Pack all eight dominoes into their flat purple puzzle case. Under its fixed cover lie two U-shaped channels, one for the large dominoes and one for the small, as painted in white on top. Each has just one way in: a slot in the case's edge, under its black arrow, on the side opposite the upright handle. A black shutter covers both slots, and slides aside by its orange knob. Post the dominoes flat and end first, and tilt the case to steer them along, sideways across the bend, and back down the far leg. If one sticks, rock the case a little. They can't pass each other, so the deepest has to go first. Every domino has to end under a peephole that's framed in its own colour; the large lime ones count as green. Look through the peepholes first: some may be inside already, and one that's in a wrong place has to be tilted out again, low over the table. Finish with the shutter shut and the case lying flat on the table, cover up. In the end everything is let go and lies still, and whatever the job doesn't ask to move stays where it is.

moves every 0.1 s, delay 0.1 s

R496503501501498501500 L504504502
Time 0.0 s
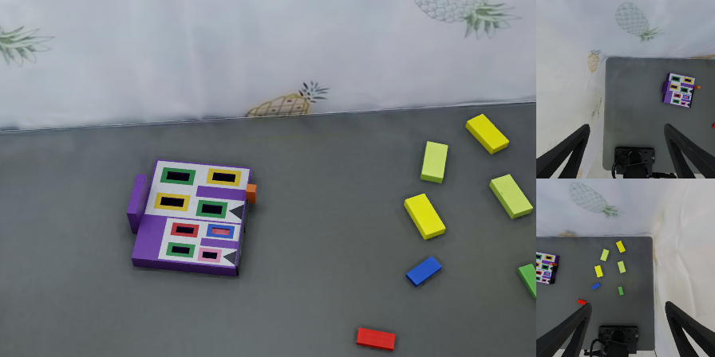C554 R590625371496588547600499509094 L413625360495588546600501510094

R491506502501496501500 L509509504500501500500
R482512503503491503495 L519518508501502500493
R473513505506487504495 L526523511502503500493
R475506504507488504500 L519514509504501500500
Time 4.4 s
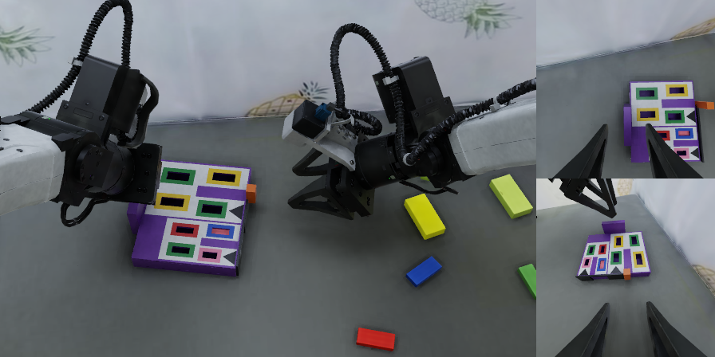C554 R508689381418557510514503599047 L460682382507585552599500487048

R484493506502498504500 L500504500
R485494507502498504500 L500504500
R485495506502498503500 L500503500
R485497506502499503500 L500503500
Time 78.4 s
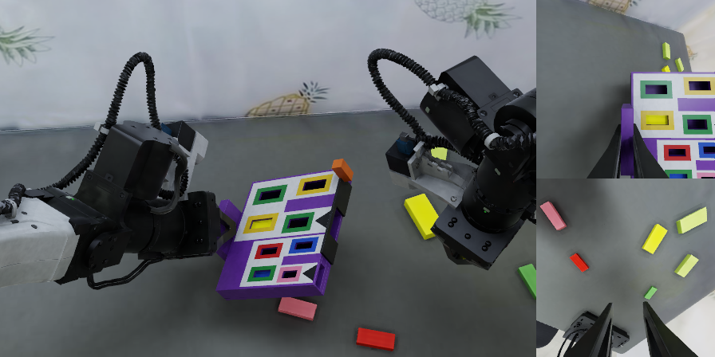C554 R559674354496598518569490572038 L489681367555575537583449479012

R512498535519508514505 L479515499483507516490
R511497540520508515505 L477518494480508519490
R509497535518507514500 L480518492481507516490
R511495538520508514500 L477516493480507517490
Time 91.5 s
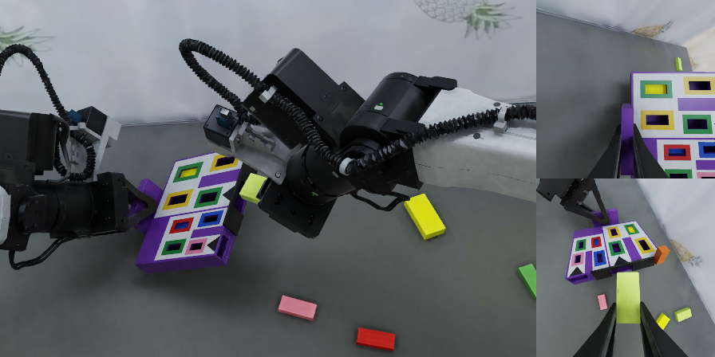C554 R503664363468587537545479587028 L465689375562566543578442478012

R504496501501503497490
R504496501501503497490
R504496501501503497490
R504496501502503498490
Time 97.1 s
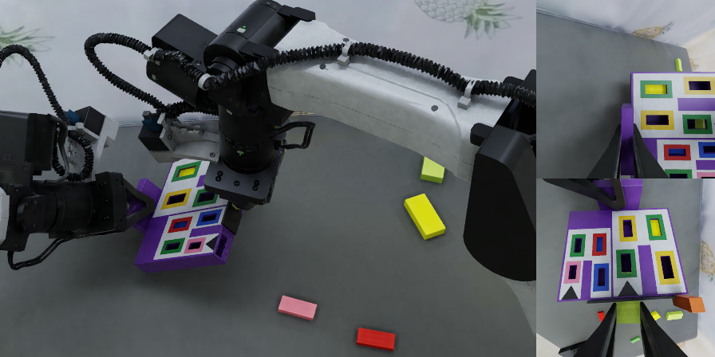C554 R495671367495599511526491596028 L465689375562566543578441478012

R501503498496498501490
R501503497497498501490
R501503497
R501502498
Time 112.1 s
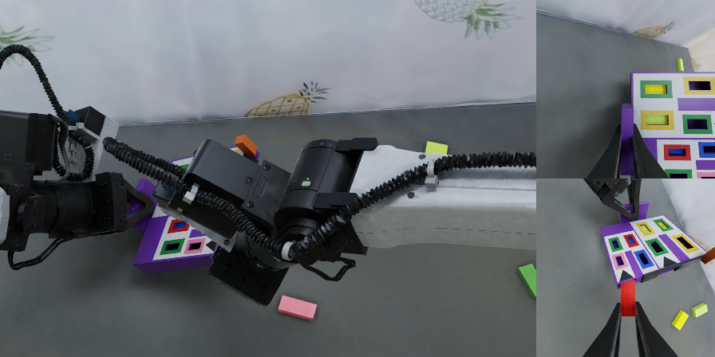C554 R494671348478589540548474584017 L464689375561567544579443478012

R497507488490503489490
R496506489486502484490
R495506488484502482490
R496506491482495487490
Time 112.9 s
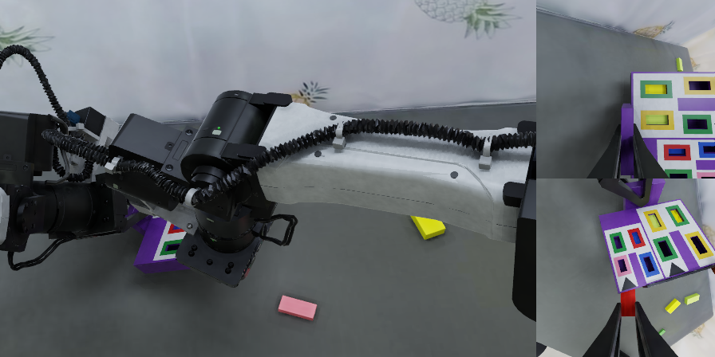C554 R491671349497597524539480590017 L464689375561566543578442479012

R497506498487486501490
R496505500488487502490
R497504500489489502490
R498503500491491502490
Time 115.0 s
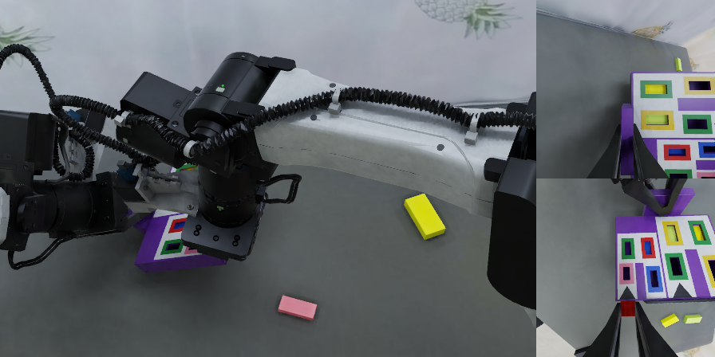C554 R490672351492599509525493597017 L465689375562566543578442478012

R500501498
R500501498
R500501498
R500501498
R500501498
R500501498
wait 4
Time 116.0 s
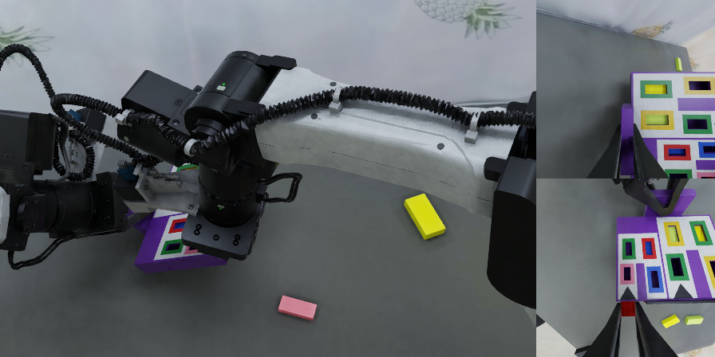C554 R490672351492599509525494597017 L465689375562566543578442478012

hold
R501501500500499500514
R501501501500499500514
R501501501500500500512
R501501502
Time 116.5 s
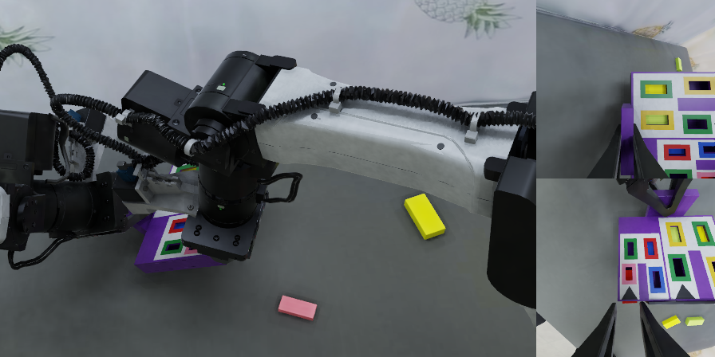C554 R489672350492599508524495597030 L465689375562566543578442478012

R502501503
R502501503
R506497502
R511493501
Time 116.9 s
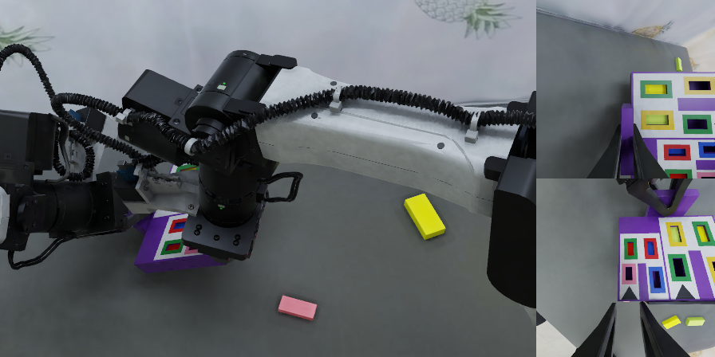C554 R490672350491599507524495597030 L465689375562566543578442478012

R522485500
R534477498502502500500
R545476501504507504500
R551476505507512508500
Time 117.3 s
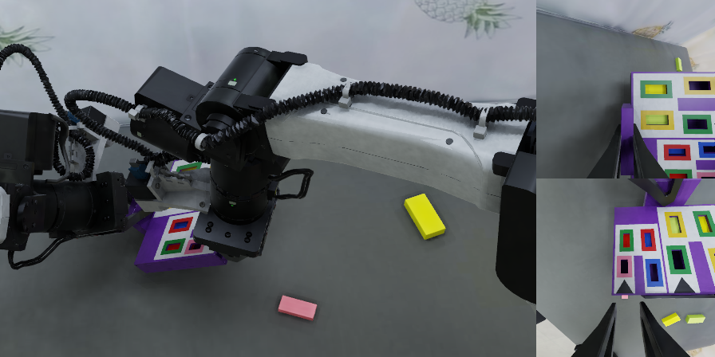C554 R499670350493600507527496596030 L465689375562566543578442478012

R539481508508512509500
R529489515511515512505
R525498521513518513505
R532504524514521514506 L500500500499501502490
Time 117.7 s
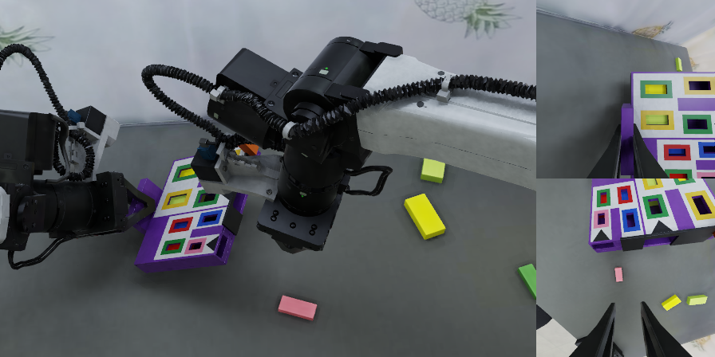C554 R511669352489599510537495593034 L465689375562566543578442478012

R533500528515524516500 L500499501498501503490
R530497530518524517500 L501498501494503507490
R529496532519524517500 L501499499491504511490
R531497533519524516505 L501502497487505515490
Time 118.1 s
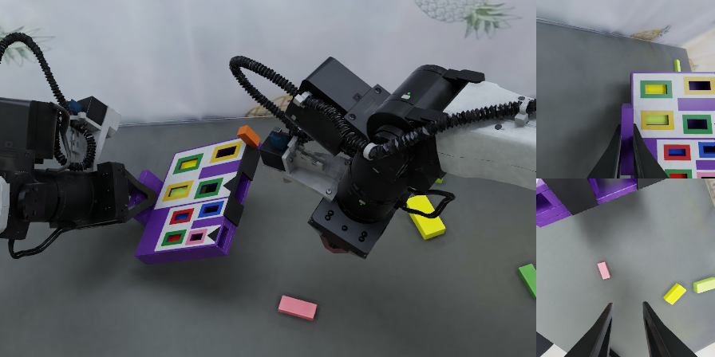C554 R523674356481596520556494583037 L466684378561568542579443477012

R532497534519525516505 L499508493482506519490
R533497534519525516506 L497514489478506522490
R533496534520525516500 L494519485475506524490
R533496534520525515500 L492520481474506525490
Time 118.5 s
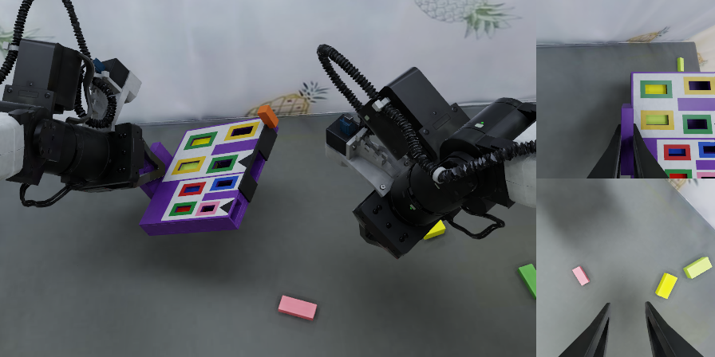C554 R537679363477591535576495565045 L469679383551581530586454478012

R533495534520525515500 L491519479473507526490
R532497534520524515505 L490518478473507527490
R531498533519523514505 L488516477473507527490
R524505529518519513500 L487515475473507526490
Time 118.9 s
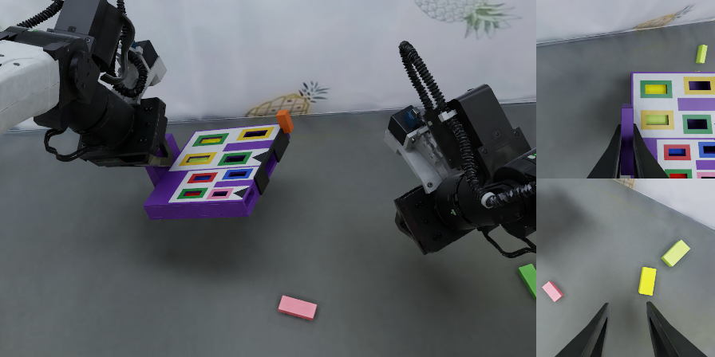C554 R549684369478585548589497546049 L471677386536592514592467480012

R516509526517515512500 L485515473473507526490
R507510521515510509500 L484515472474507524490
R500509519513507507500 L482515470475507523490
R497505518512505506500 L482514470477506521490
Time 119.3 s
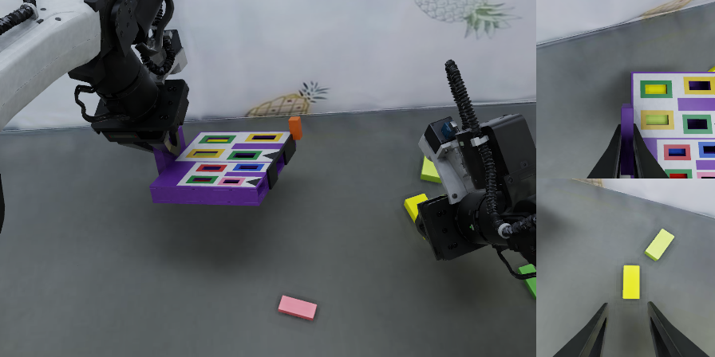C554 R553692372478581554592498539049 L472676387523597502595477480012

R497503515511504505500 L481513470478506520490
R498496513510504505500 L481513470480506517490
R499492512509504505500 L482513471481505516490
R499491510508504504500 L481514471485505514490
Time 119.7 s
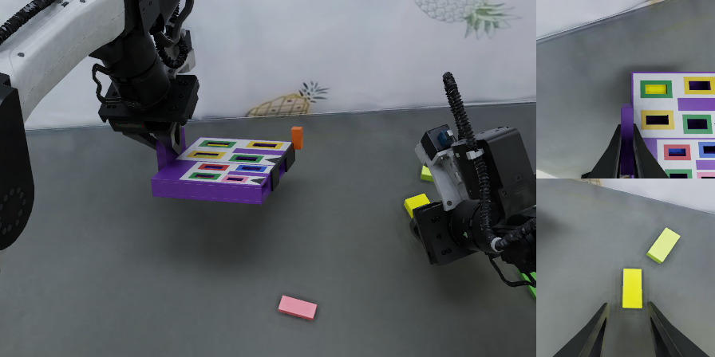C554 R552693373477579557592499539049 L472676387516599495596483480012

R500492508507504504500 L483515472489504513490
R501494507506504503500 L483516472494504512490
R501494506506504503500 L483517471499504512490
R501494506505504503500 L484512472507504512490
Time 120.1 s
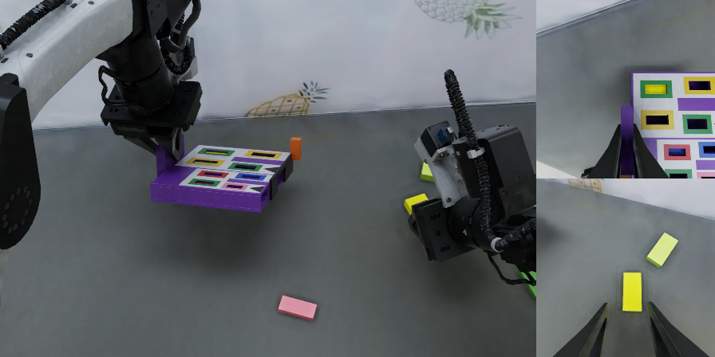C554 R552693374477579557592499539049 L472680384512599493597487478012

R501495506505504503500 L486503478514504512490
R501495506505504503500 L489498485520504512490
R501494506505504503500 L489499490522503513490
R501494506505504503500 L487503492522502515490
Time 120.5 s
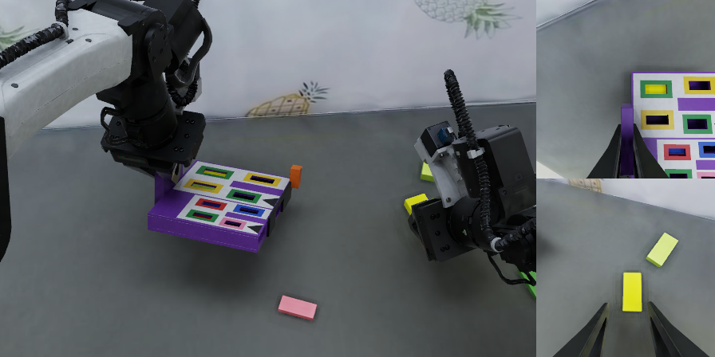C554 R552693374477579557592499539049 L473678378507599511596496471012

R501494506505504503500 L486504494522501517490
R501494506506504503500 L486500496522501519490
R501494506505504503500 L486496497522500521490
R502495505505504502500 L486490499521500524490
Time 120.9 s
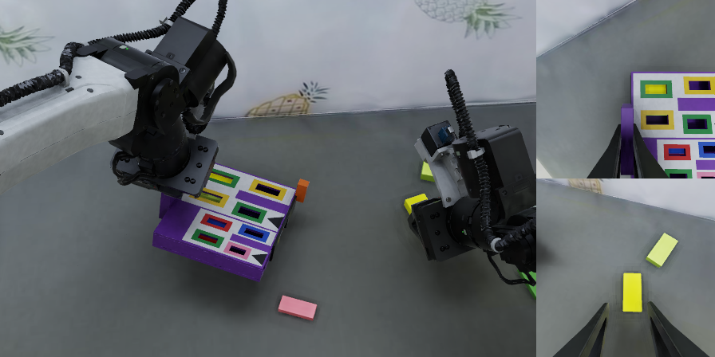C554 R552693374477578558592499538049 L475678375499595530594511467012

R502495505505503502500 L484487500520499526490
R502495505505503502500 L482486500518498528490
R502495505505503502500 L479485500516497528490
R502495505505503502500 L476486501513496525490
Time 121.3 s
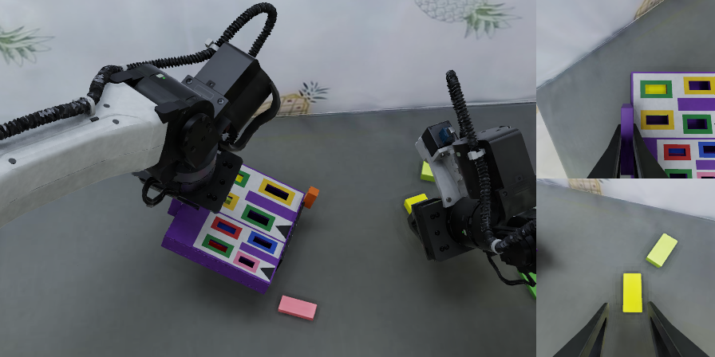C554 R552693374477578558593500538049 L479674374487588545589530467012

R502495504504503502500 L475486502511496524490
R502495504504503502500 L476486503509496523490
R502495504504503501500 L478487502509497523490
R502495504504503501500 L479490501508497523490
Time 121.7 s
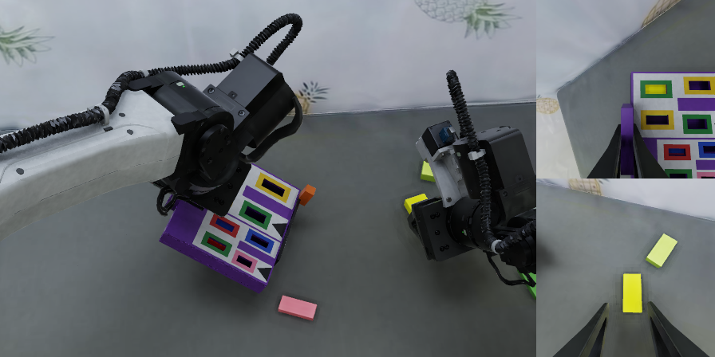C554 R552693374476578558593500538049 L479669374479583552586541470012

R502495504504503502500 L478494500507497524490
R502495504504503502500 L477496501506497523490
R502495504504503501500 L477497502506497522490
R502495504504503501500 L477497502505497520490
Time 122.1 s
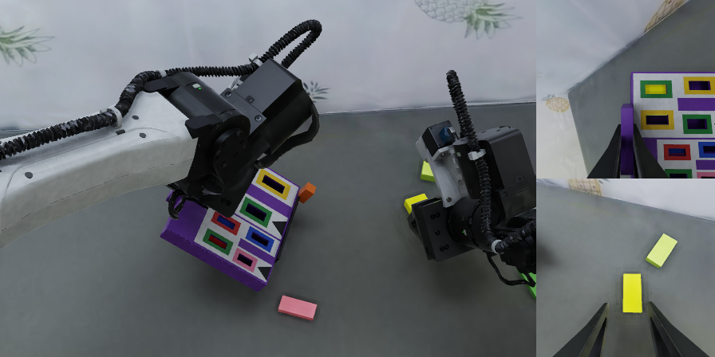C554 R552693374476578558593500538049 L479668374474580554584547471012

R502495504504503501500 L478498502505497519490
R502495504504503502500 L479499502504497518490
R502495504504503502500 L479499502504497517490
R501495504504502501500 L479500503503497517490
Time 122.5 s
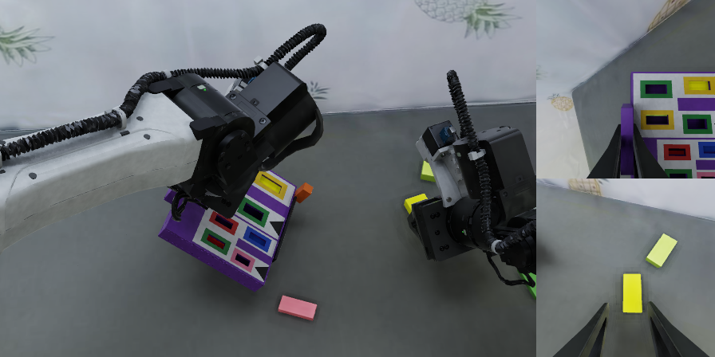C554 R552693374476578558593500537049 L479668374472579555583549472012

R501495504504502501500 L479499503504498517490
R501495504504502501500 L479499503504498517490
R501495504504502501500 L479500502504498516490
R501495504504502501500 L479500502503498516490
R501495504504502501500 L479500502503498516490
R501495503504502501500 L479500502503498516490
R501495503504502501500 L479500502503498516490
R501495503503502501500 L479500502503498516490
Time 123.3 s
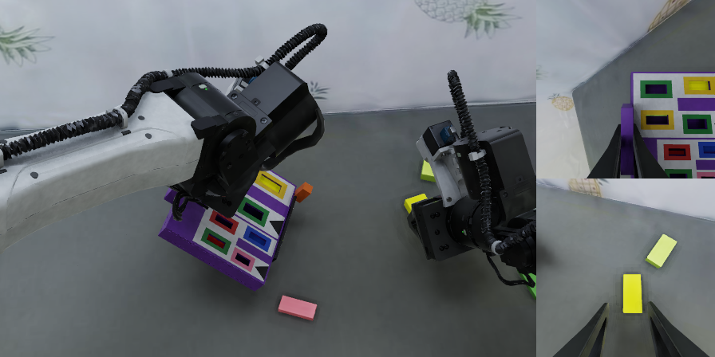C554 R552693374476578559593500537049 L478668374471579554582550472012

R501495504504502501500 L480500502503498516490
R501495504504502501500 L483498503504498513490
R501495504504502501500 L487495503504499510490
R501495503504502501500 L490493504505499508490
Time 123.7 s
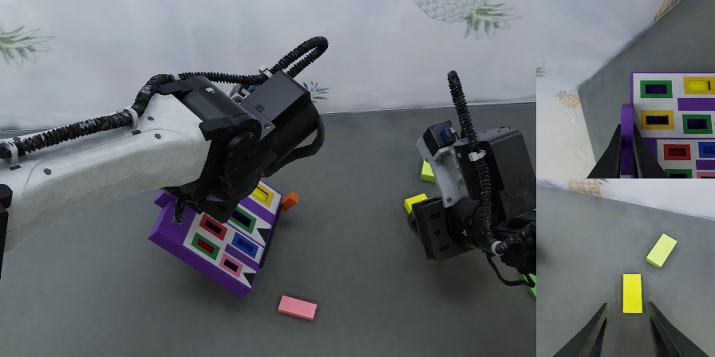C554 R552693374476577559593500537049 L476669374465577553579555472012

R501495503503502501500 L491493504505499507490
R501495503503502501500 L491494504505499507490
R501494503503501501500 L492494504505499506490
R501494503503501501500 L492494504505499506490
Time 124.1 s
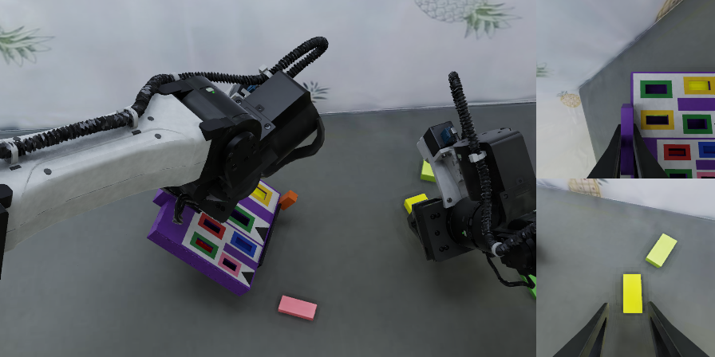C554 R552693374476577559593501537049 L476669374465577554579555472012

R501495503503501500500 L492494504505499506490
R501494503503501500500 L492494503504499506490
R501494503503501501500 L491494503504499506490
R501494504503501501500 L492495503504499506490
R501494503503501500500 L493495503504499505490
R501494503503501500500 L493495503504499505490
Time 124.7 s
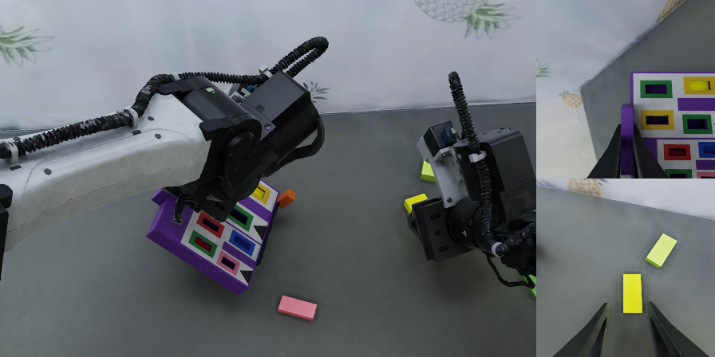C554 R552693374476577559593501537049 L475669374464576554578556473012

R501494504503501501500 L494496503503499505490
R501494503503501501500 L494496502503499505490
R501494503503501500500 L493498503502499503490
R501495503503501500500 L493500503501499501490
R501495503503501500500 L491504504499498496490
R501494503503501501500 L491509503497498493490
R501494503503501501500 L489514503493498487490
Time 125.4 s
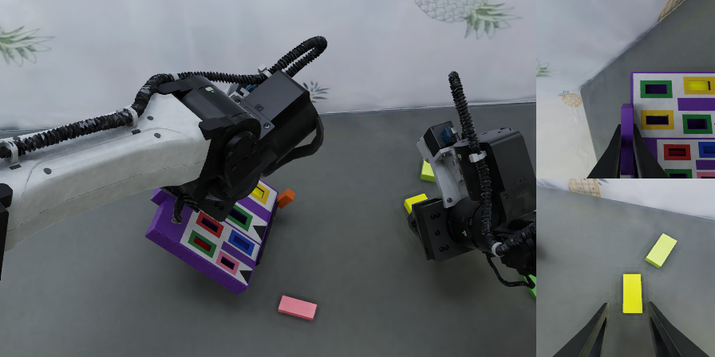C554 R552693374476577559593501537049 L475670375465577553580554474012

R501495503503501500500 L489517502491498483490
R501494503503501500500 L491516501489498480490
R501494503503501501500 L495512502489499477490
R501494503503501501500 L499510502488499476490
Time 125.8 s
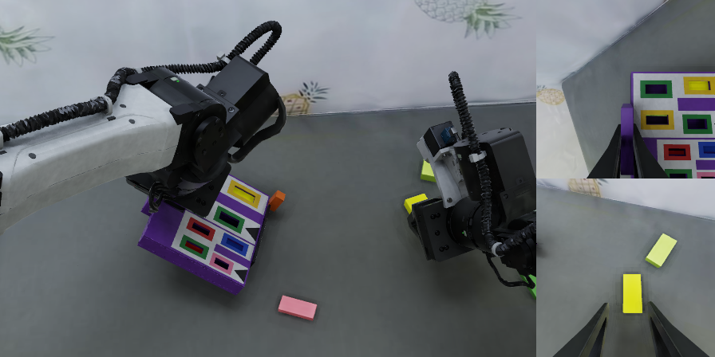C554 R552693374476577559593501537049 L469677376476589539590536474012

R501494503503501500500 L501509501486499477490
R501494503503501500500 L503508500483500478490
R501494504503501500500 L505506500481500480490
R501495503503501500500 L508503501478501483490
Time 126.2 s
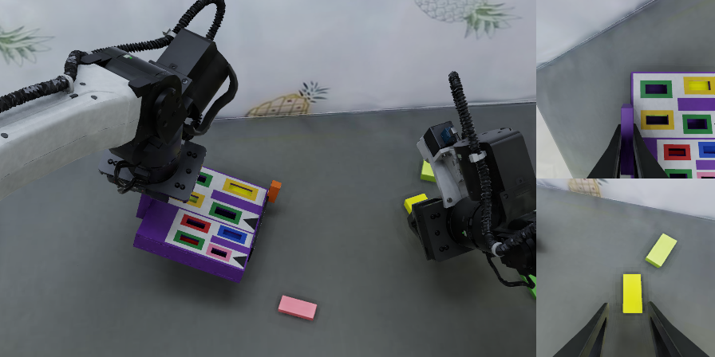C554 R552693374476577559593501537049 L466679378489596527595518476012

R501494503503501501500 L509503500476501486490
R502499504503501501500 L508503494474502489490
R503503504503501500500 L505502489473502490490
R504509505503501500500 L503501485473502492490
